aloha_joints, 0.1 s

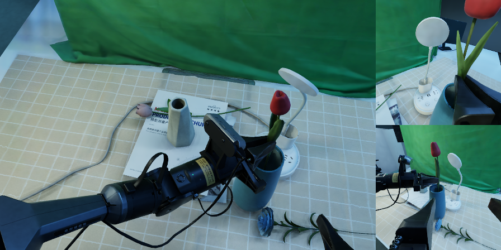R joints 30 30 -31 -7 20 8, 213 -188 298, 86 44 -25, 45 -89 -2, 99. L joints -48 92 -53 11 -28 -14, 337 -56 253, 64 -76 -12, -74 -65 16, 8. Camera 17 29 771, 54 11 -84, 20 -98 0
[-0.842, 1.607, -0.927, 0.185, -0.493, -0.252, 0.08, 0.523, 0.519, -0.549, -0.128, 0.351, 0.136, 0.99]

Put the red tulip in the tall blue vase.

[-0.830, 1.623, -0.914, 0.205, -0.504, -0.268, 0.49, 0.523, 0.519, -0.549, -0.128, 0.351, 0.136, 1.00]
